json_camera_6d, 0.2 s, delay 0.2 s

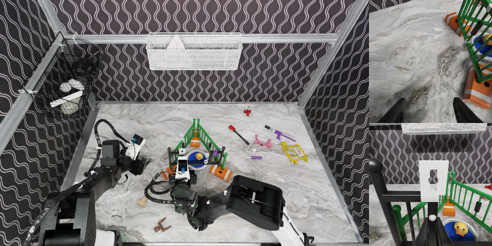R -9 143 853, -2 -79 62, 100 -1 3, 10. L -173 142 919, 47 -11 88, 82 41 -39, 63. Camera 891, -1 -63 -78
{"right": {"position": [-0.009, 0.143, 0.853], "rotation": [0.019, -0.619, -0.785, 1.000, -0.008, 0.030], "gripper": 0.010}, "left": {"position": [-0.173, 0.142, 0.919], "rotation": [0.315, -0.906, -0.285, 0.824, 0.409, -0.391], "gripper": 0.063}}

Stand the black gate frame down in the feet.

{"right": {"position": [0.000, 0.151, 0.864], "rotation": [-0.012, -0.632, -0.775, 1.000, -0.007, -0.010], "gripper": 0.000}, "left": {"position": [-0.173, 0.142, 0.919], "rotation": [0.315, -0.906, -0.284, 0.824, 0.409, -0.391], "gripper": 0.064}}
